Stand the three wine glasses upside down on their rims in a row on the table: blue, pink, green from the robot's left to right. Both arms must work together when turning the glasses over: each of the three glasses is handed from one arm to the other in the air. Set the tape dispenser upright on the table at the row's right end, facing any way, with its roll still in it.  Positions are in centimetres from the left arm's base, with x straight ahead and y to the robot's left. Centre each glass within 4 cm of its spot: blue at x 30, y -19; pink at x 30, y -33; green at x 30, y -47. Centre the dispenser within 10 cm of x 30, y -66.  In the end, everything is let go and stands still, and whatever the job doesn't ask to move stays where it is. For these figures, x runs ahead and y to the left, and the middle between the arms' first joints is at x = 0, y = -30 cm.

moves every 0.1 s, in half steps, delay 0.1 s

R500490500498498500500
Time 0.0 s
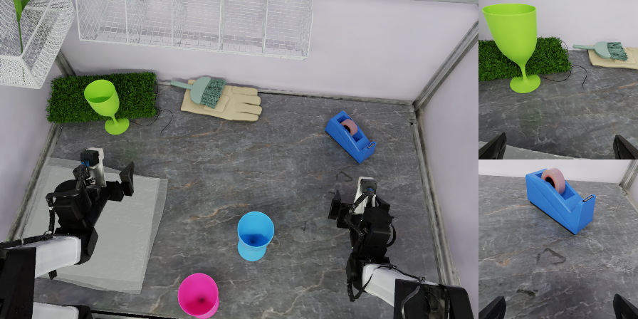C562 R582712335515543589599493487091 L424703354515530594599496485091

R500480500496496500500
R498450500492488499500
R499418506490480497500
R501394512483472496500
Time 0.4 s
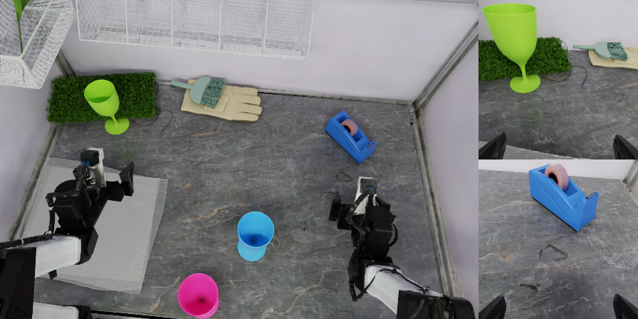C562 R582709335513545588599492490091 L424703354515530594599496485091

R499398508473466495500
R502438516461460496500
R504476522453458497500
R512520535454458499500
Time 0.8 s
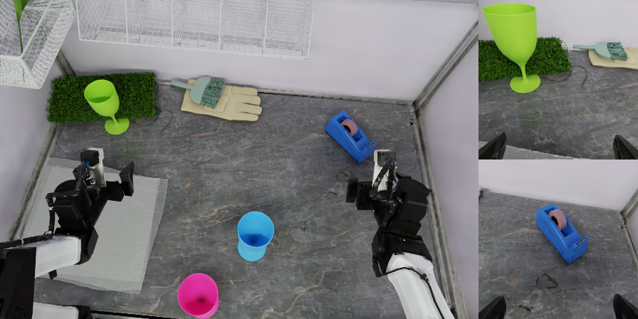C562 R585688341503548588599488503091 L424703354515530594599496485091

R515548543456460501500
R512550541464464502500
R515540547472466501500
R520526554478466498500
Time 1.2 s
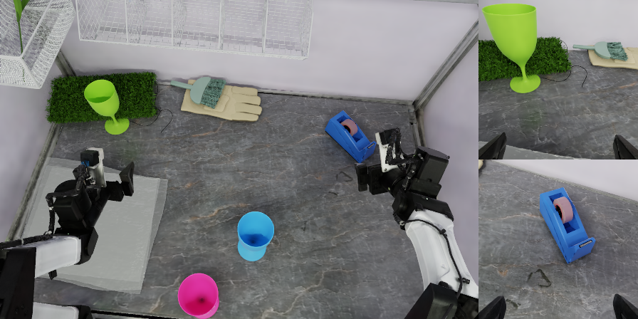C562 R590693350491565575597490521091 L424703354515530594599496485091

R526520560482468498500
R528524559480468500500
R526528554478470500500
R521528548478470502500
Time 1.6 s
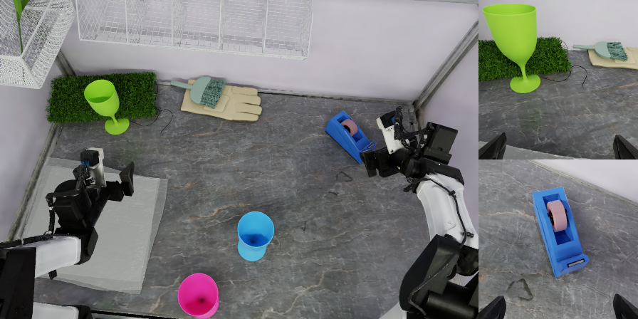C562 R597697362483572567593490534091 L424703354515530594599496485091

R509526527482476502500
R504524516482480504500
R501522510482482504500
R506516515486484505500
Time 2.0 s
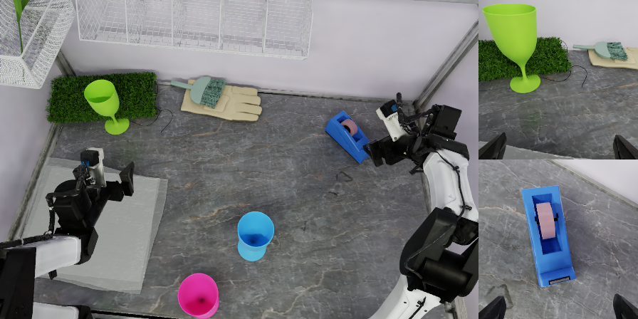C562 R600700369478576561590491543091 L424703354515530594599496485091

R505516512486486505500
R502518504486488505500
R502516502488490505500
R498512496491492507500
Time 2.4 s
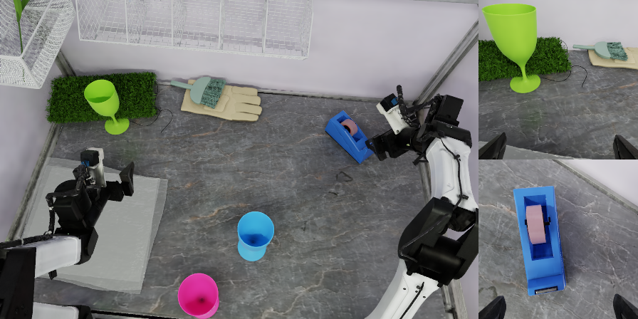C562 R603701374475579556587492549091 L424703354515530594599496485091

R498512496491494507500
R500510500493494507500
R501512506493492507500
R500512504493492507500
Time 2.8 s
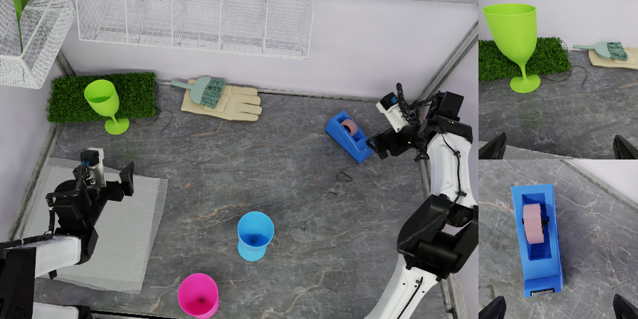C562 R603702375474580554586493551091 L424703354515530594599496485091

R498512496493494507500
R493510491493496507500
R493508489495498507500
R493506493497498506500
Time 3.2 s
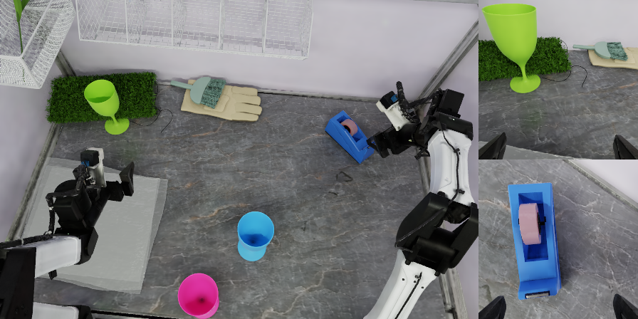C562 R604703376473581552585494553091 L424703354515530594599496485091

R493506495497498506500
R493506495497498506500
R496504496
hold
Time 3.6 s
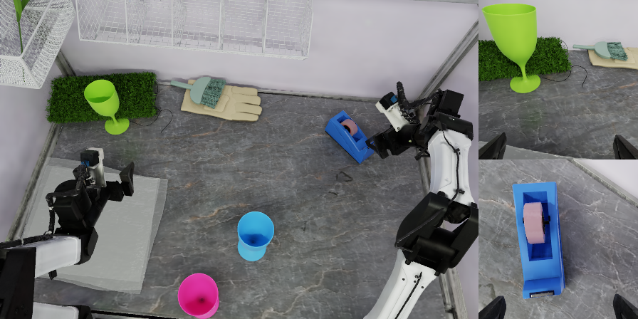C562 R603703376471581551584497553091 L424703354515530594599496485091

hold
hold
hold
hold
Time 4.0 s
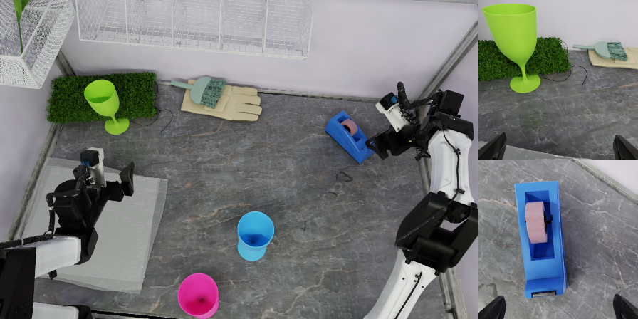C562 R603703375470581550584498554091 L424703354515530594599496485091

hold
R492506505500498500500
R483510508498496500500
R466526518496492500500
R453538527494488501500
R441556534492486501500
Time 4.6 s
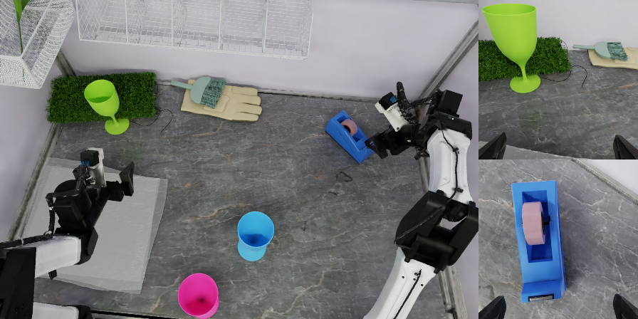C562 R603705377469581550584498554091 L424703354515530594599496485091

R439566536492486503500
R449568531492488501500
R461562528494490501500
R470546523496492500500
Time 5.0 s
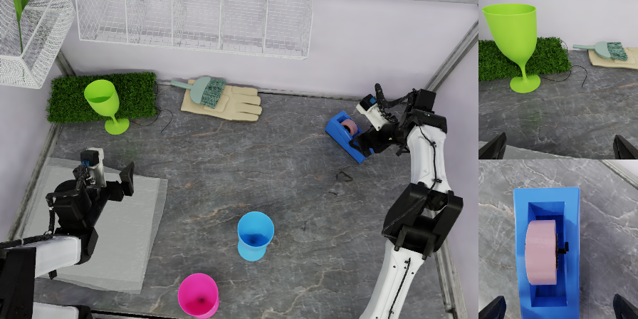C562 R595716383465583544580502560091 L424703354515530594599496485091

R474534519498494500500
R477518510
R479510506
R483504506
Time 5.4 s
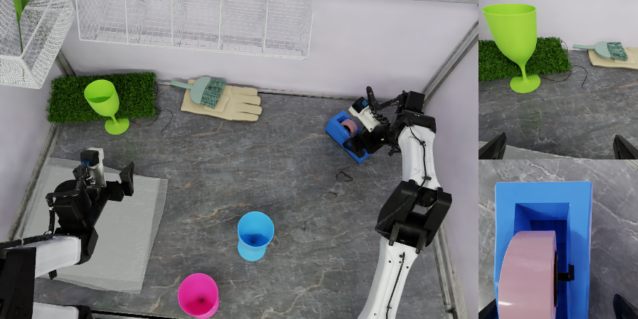C562 R593722385464583542579503561091 L424703354515530594599496485091

R483502506
R485502506500498500460
R484502504500498500460
R484502504500498500473
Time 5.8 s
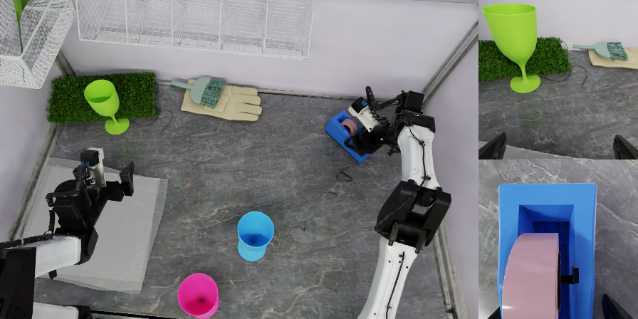C562 R592722385463583542578504562066 L424703354515530594599496485091

R491502509502498498487
R491502509502498498487
R493502509504498498487
R492494505
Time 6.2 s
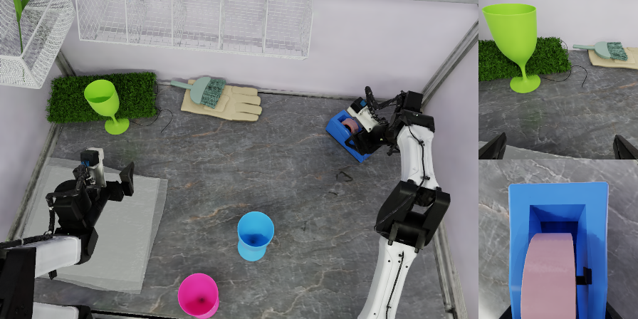C562 R592722385463583541578504562059 L424703354515530594599496485091

R492488501
R491468489
R488448477
R487428467
R485410457
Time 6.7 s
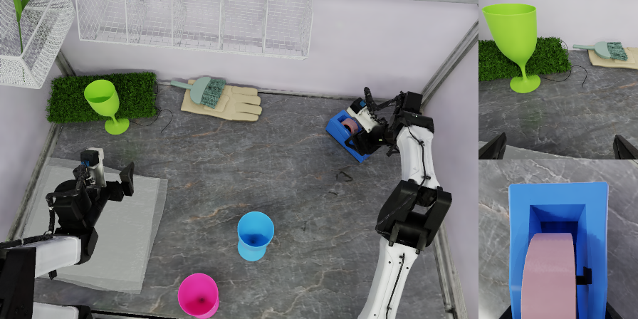C562 R592722384464583542578502562059 L424703354515530594599496485091

R488404459
R490398465
R494400479508498499490
R497400488512498501490
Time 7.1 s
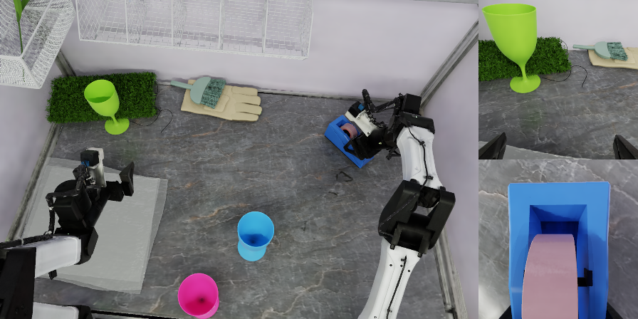C562 R590721379464586537578506562059 L424703354515530594599496485091

R497402494514498501490
R498402496516498500490
R498402496516498500490
R498402496516498500490
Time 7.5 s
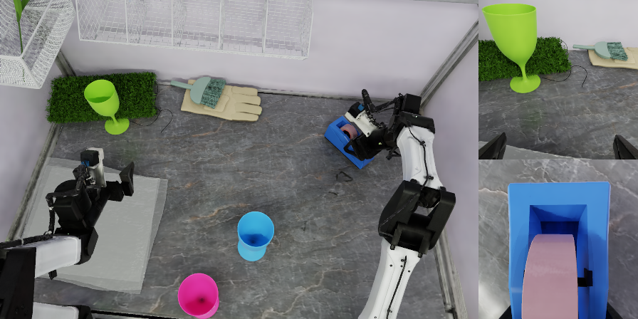C562 R590721378464586536578507562059 L424703354515530594599496485091

R498406500516498500490
R501416508518498500490
R501436510516498500490
R501460510512500503490
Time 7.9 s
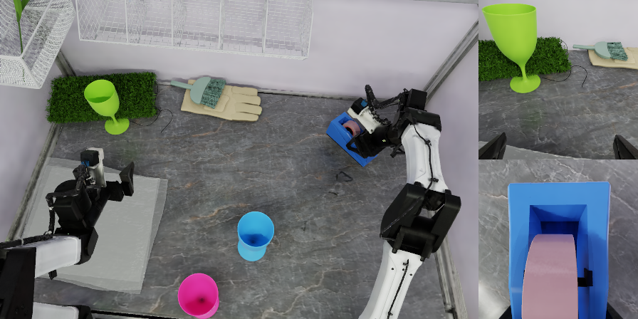C562 R589714377464586537578505562059 L424703354515530594599496485091

R501480508506500503490
R501496508
R503500506
R503500506
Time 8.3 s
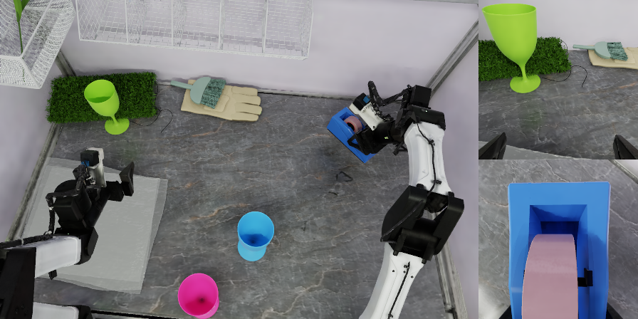C562 R589709378464584540578503563059 L424703354515530594599496485091

R503500506
R503500506
R503502506
R502508502
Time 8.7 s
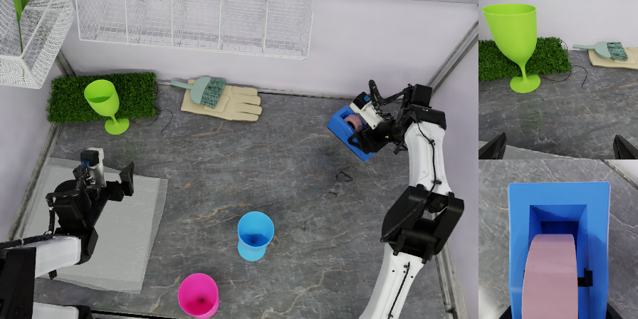C562 R589708378463583542577503563059 L424703354515530594599496485091

R502512500
R502514498
R502514498
R501514490 L500490500500502500500
R500514482498502500490 L500480500498504500500
R500516458500504498490 L508456495496510502500
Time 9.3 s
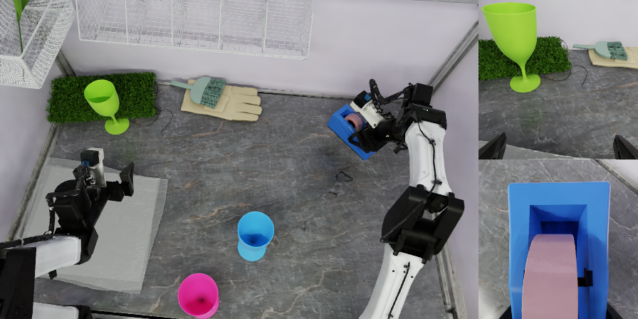C562 R589708379463583542577502563059 L424703353515531594599496485091

R501504436504506498490 L517430492496516504500
R502476423511510493490 L534422482496522504500
R509450431521512490490 L549440469490524505500
R513446452525510487490 L551474465485522506500
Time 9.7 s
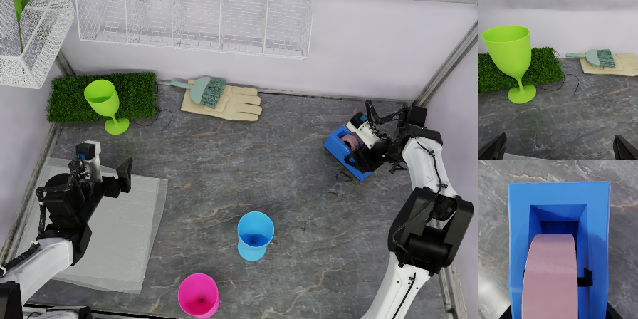C562 R587716365462585537579509561059 L426692352520530593598498480091

R514460456523510488490 L564496455481524506500
R513480454517512490490 L571500450483524506500
R509496437511512491490 L579496446486524505500
R509496455507510493490 L552490462492514505500
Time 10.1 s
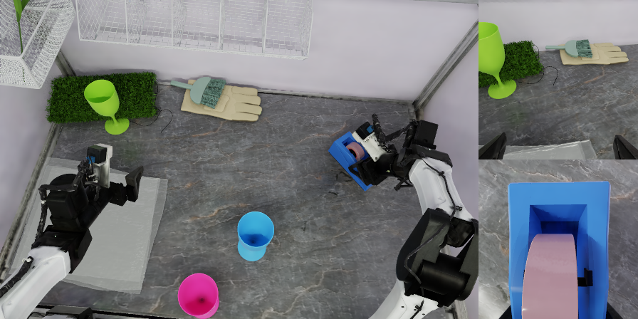C562 R587711356466582546581501559059 L436690345531537588595497468091

R512492457509510491490 L548492463493512507500
R514488458513510489490 L548492461493510507500
R512492438511512489490 L563486451493514507500
R511492453507510491490 L545482465496508504500
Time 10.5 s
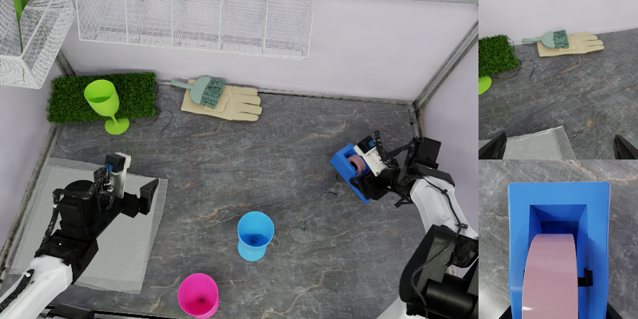C562 R587711347468581548583500556059 L447690338538542582591498458091

R513494454509510489490 L541482468496506502500
R513498452509510489490 L547484467494506503500
R511502432509512489490 L562478455494510503500
R511502449505510491490 L545474469498506502500
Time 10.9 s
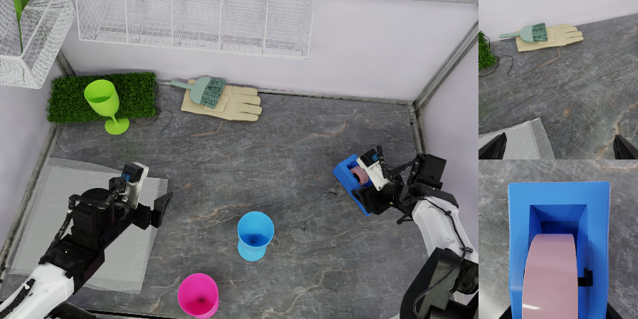C562 R587711338470580552585497553059 L456690330544546577587499451091

R511500453507510489490 L539476472496504502500
R513502452507510489490 L545478467496506502500
R511508434507512489490 L560478458494510503500
R511508449505510489490 L545478469496506500500
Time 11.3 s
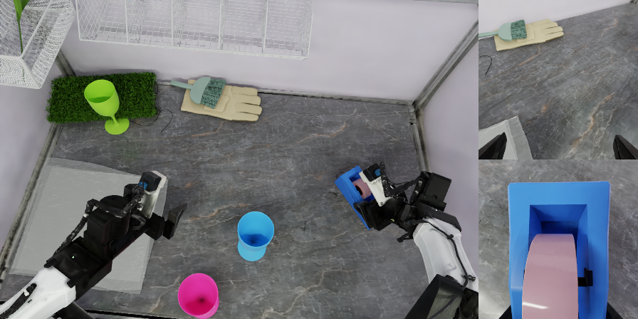C562 R587710329473579555587495550059 L466689324549549572583499444091

R511510455505508489490 L541478472496504500500
R512512457505508489490 L545482467494504503500
R510516445503508492490 L562482457494508503500
R508514457501506492490 L545482471496504500500
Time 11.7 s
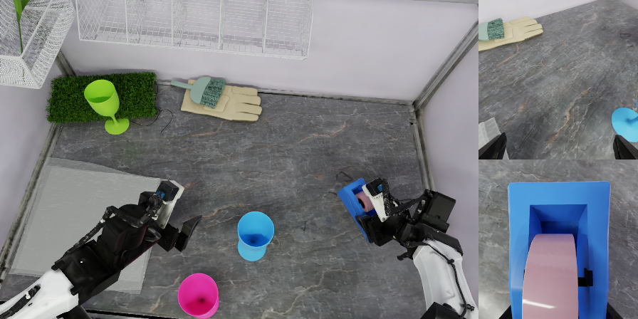C562 R587711320476578558589493546059 L475688317554552566578499437091

R507520469499504494490 L541484474496502500500
R503526474496502496490 L545482471494504503500
R503534468494504499490 L562480459494508503500
R503528474494502497490 L547480471496506500500
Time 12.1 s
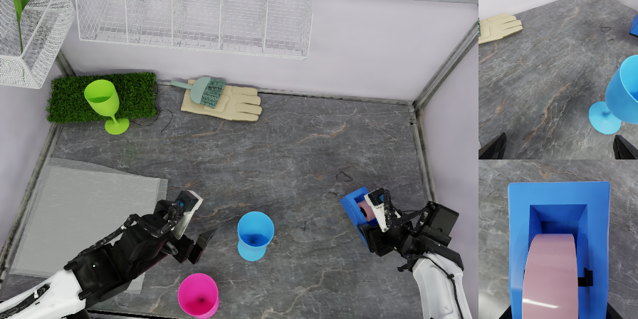C562 R587712315478579558590493543059 L484687310558555560573498432091

R502530482494500499490 L543482471496504500500
R501534490490500501490 L547484469494506503500
R501542490488500503490 L559480464494508503500
R499542490488500503490 L549482471496506500500
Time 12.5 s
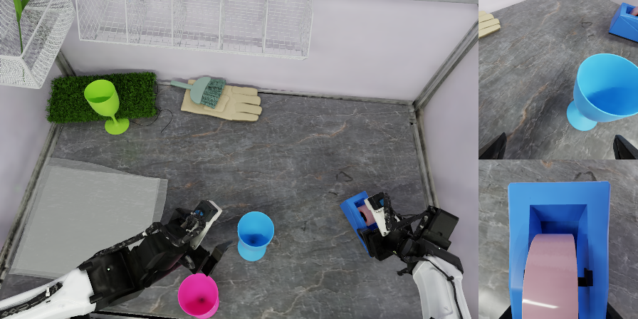C562 R588714313478580556590495543059 L493686303561558554568497427091

R501538492488500503490 L536484478496502500500
R501532494490500501490 L528486483498502500500
R501532494492500501490 L529484485498502500500
R504528496492500501490 L527484487
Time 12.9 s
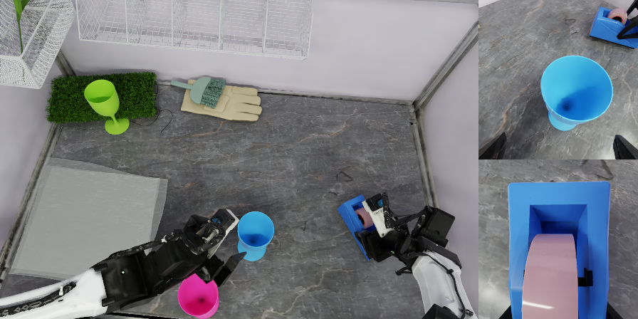C562 R587718313476582552590499543059 L500686298563560549564495423091

R504524498494500499490 L521484490500500500500
R504524498494500499490 L517484492500500500500
R504518498 L512484497
R504518498 L512486497
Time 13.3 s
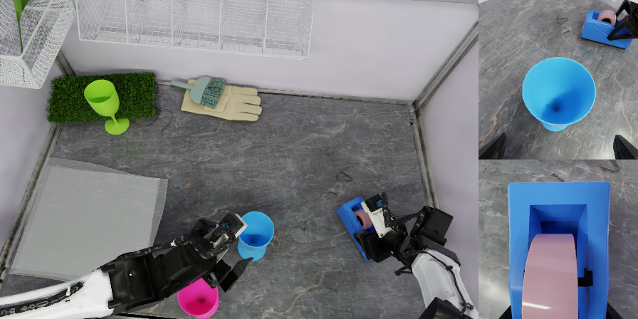C562 R587720312475582551590501543059 L503686296564561547562495422091

R504518498494500499490 L514486495500500500500
R504522498494500499490 L515486494
R504522498494500501490 L514484497
R504516498 L510486499
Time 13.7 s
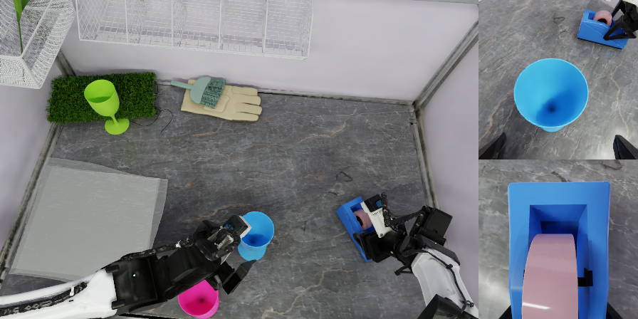C562 R587721312474583550590502543059 L505685295564562546561495421091

R504512500 L506486501
R504510500 L504486504
R504510500 L504486504
R504510500 L504486504
R504510500 L504486504
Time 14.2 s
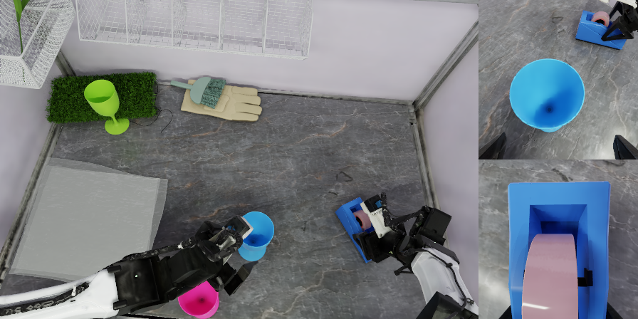C562 R587722312474583549590503543059 L506685294564562546561495421091

R504508500 L502488504
R504504500 L500492502
R504504500
R504504500
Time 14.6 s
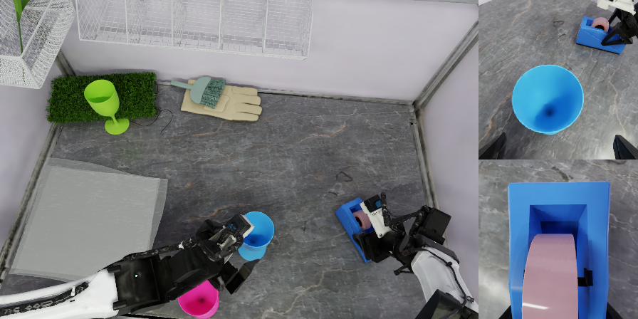C562 R587722312474583549590503543059 L506684295564561547562495422091

R504504500
R504504500
R504504500
R504504500
R504504498
R504504498
R504502498
R504502498
R504502498500500496532 L501504508498500502500
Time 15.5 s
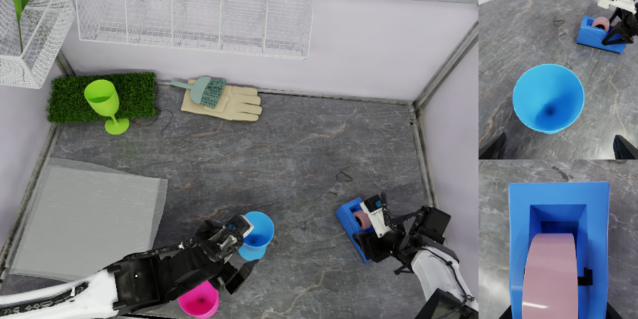C562 R587722312473583548590504543059 L506684295563561547562495422091

R504502500500500496533 L503510514496498504500
R499504494496500500522 L513526527495494511500
R488512481488502505500 L518544534493494515500
R487508475488504505500 L522558542492492519500
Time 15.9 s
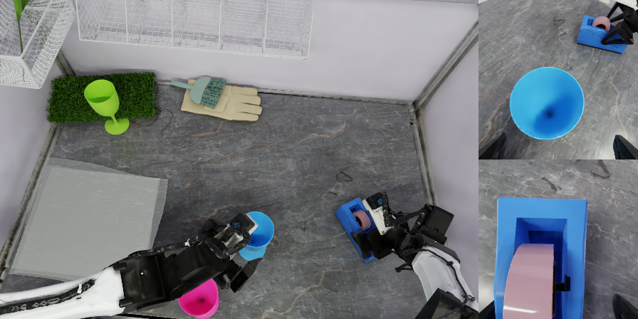C562 R589721315476581553590497544090 L508685296562563547563496423091

R489502471492506503500 L524562542492492519500
R494484466500508498500 L526554536493494515500
R498470460507510493500 L523546532493494513500
R501464454511514493500 L513534527495496509500
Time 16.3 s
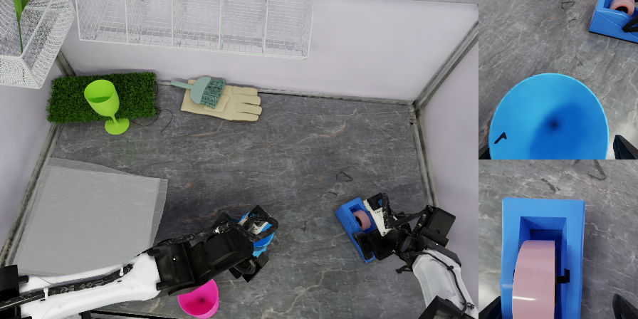C562 R590718314479581555590494543090 L513694302553571546566500425091

R501466454513514493500 L508524523497496506500
R499470454513514493500 L501516514
R499474456511512493500 L499512510
R496484464508510497500 L497512508
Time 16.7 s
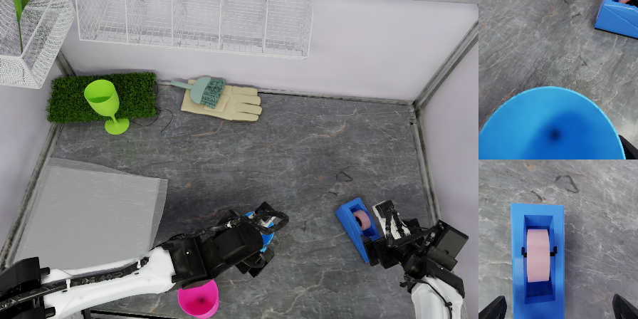C562 R592709310490574567591480536090 L516697304551573546567501426091

R495496470502508500500 L497512508
R489512475496506504500 L497510508498498502476
R488522479493504507500 L497510508498498502476
R488524481491504509500 L497508506498498502488
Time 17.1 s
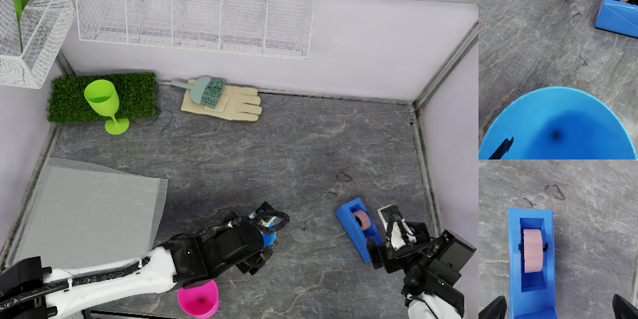C562 R593704308495569572591473532090 L516698304551573546567501426080

R488526483491504509500 L495508507498498502489
R488524483491504509500 L495508507498498502489
R490524483491504509500 L495508507498498502489
R486518485491504511500 L497502506498498498490
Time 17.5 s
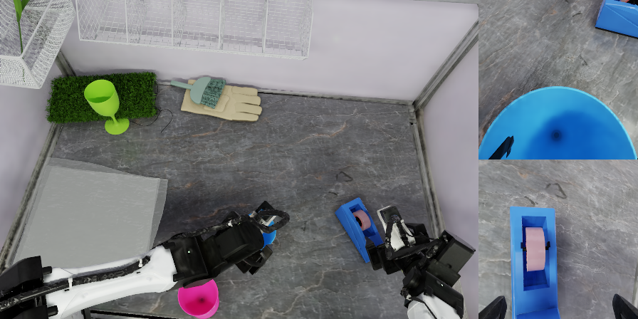C562 R593705307495570571591475532090 L516698304551573546567500426079

R483506494493504513500 L496498504498498496490
R472492501494504521500 L498482502493494489490
R461478508495504527500 L498468500490490481490
R444460518496502539500 L500448500487488469490
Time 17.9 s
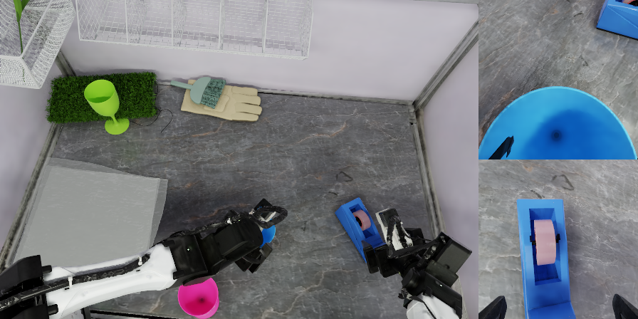C562 R591707305492573568594483530090 L515698305551573545569497427079

R434444527497502547500 L502426496484486459490
R424440528497504553500 L503410494481486452490
R418444527494504559500 L503404492480486446490
R414446523492506561500 L500414498478486444490
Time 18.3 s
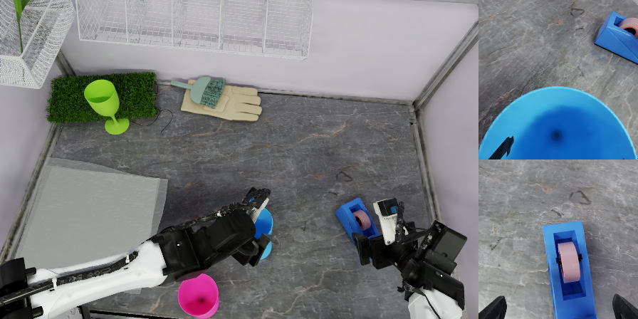C562 R582701308479572566596502528090 L515691307556569545574482435079

R416442523493506563500 L494424505478486444490
R416438525493506563500 L485436514478486446490
R416436525493506563500 L482438522480486444490
R416434527493506563500 L479436526482488444490
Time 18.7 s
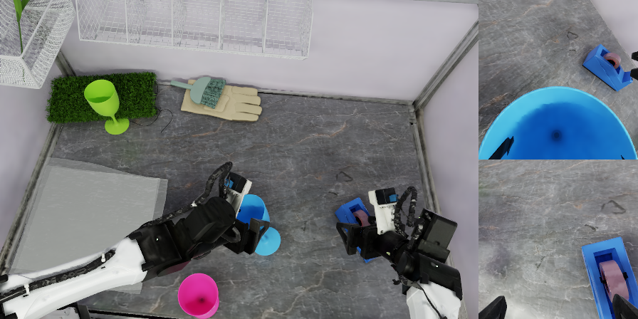C562 R571695311462567564593529524090 L511684311565561545574460447079

R416432527494506561500 L479434528482490442490
R419430531494506561500 L481430528484490439490
R421424534498506561500 L481430526486492439490
R423420536500506560500 L482428524486492439490
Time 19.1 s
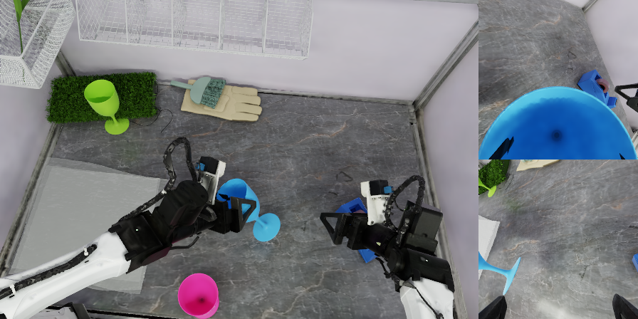C562 R558689313447559561581556517090 L505681319571552547570439462079

R424418538502506560500 L482426524488494439490
R421418536502504560500 L481422526488494439490
R421422532500504560500 L480422524490494439490
R423424528500504560500 L478420524490492439490
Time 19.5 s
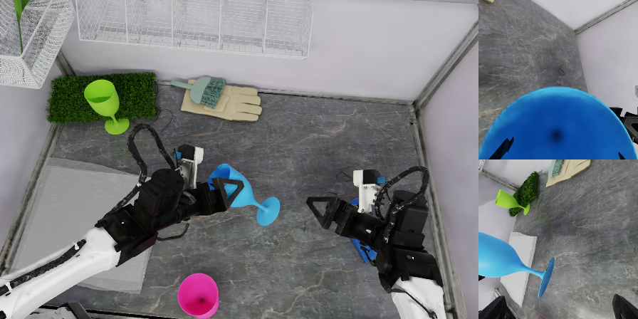C562 R547681317435544562563577511090 L499677327576541551557421477079

R425422530500506560500 L478420522492492439490
R425420530502506560500 L476418523492492439490
R427416532502508558500 L476418525492494441490
R453432529504508542500 L487428509497498454490
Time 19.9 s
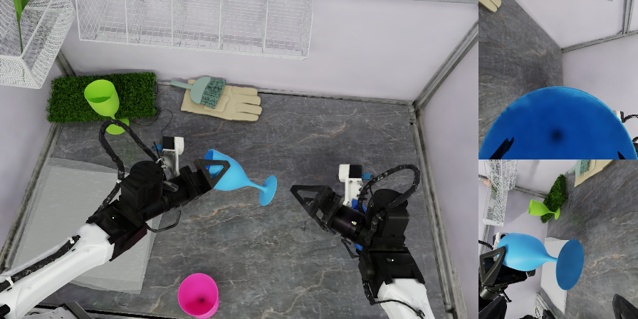C562 R535674320426528561539592505090 L494672334578528556539408491079

R461436528504510540500 L491436507500500458490
R466442526506510536500 L492448503498502462490
R460448522506508534500 L489454507498500464490
R470456519507506527500 L492462503499500470490
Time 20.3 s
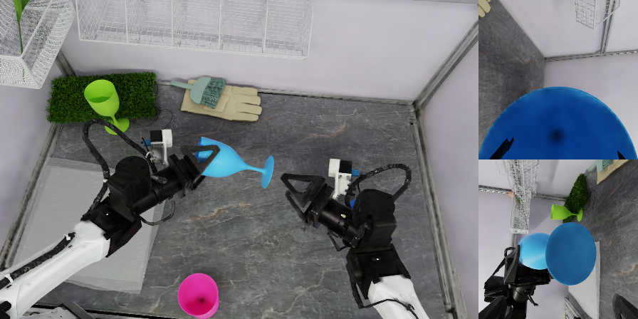C562 R528668323424516563521598501090 L490666339578517560522403498079

R478456518508506523500 L496466496501502474490
R482460516508506521500 L497466494502504478490
R479462512508506519500 L496468496504504479490
R479466510508504517500 L498470496504504481490
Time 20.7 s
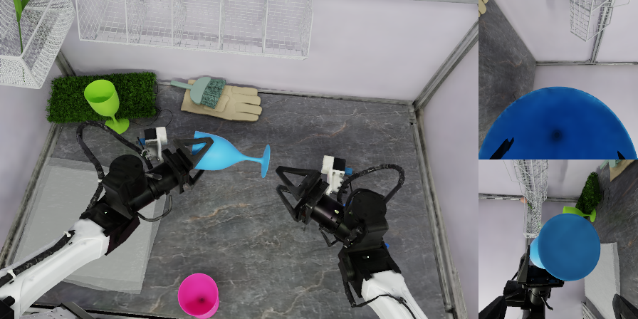C562 R524665325424509564511599499090 L488665341577512562513401503079

R481468510508504515500 L497470494504504481490
R487472509509504511500 L501472490507504485490
R487474507509504511500 L501472490507504485490
R485472508509504511500 L499474492507504485490
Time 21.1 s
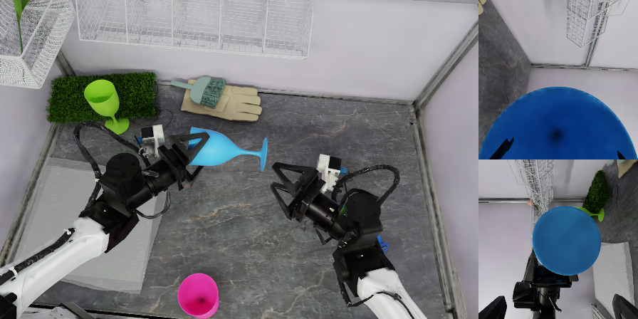C562 R522663326424505565504600498090 L487663343577509564507400505079

R486476505509502509500 L499478492505504487490
R490480505509502507500 L501480488507504489490
R494480505511502505500 L505480485507506491490
R494482503510502503500 L504480483509506493490
